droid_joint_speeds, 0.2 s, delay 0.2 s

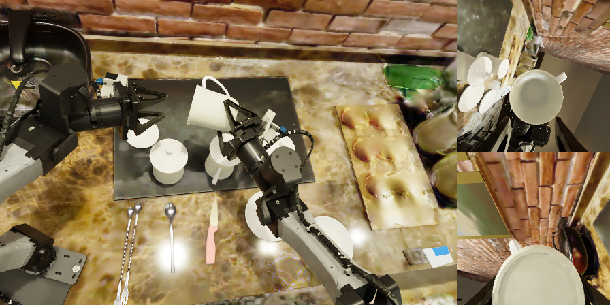R joints 35 90 52 40 -15 93, 375 5 285, 65 76 3, -2 5 -100, 78. L joints -11 67 50 1 40 -96, 336 137 295, 60 -77 -21, 35 2 94, 47. Camera 1 14 862, 45 -7 -89, 25 -95 20

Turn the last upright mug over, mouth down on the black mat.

[-0.09, 0.29, 0.29, -0.35, -0.34, -0.75, 0.61, 0.17, 0.20, 0.14, -0.45, 0.08, 1.05, 0.48]
